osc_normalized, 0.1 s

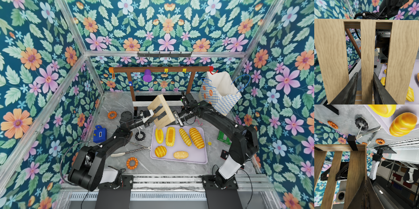R 258 7 234, -25 85 -47, -82 -44 -36, 4. L 316 73 258, 46 -89 -1, -83 -43 -36, 32. Camera -127 72 901, 63 -1 -78, 0 -100 1

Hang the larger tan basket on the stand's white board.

[0.000, 0.000, 0.000, 0.000, 0.000, 0.000, 1.00, -0.007, 0.025, 0.008, -0.002, -0.007, 0.011, 0.34]
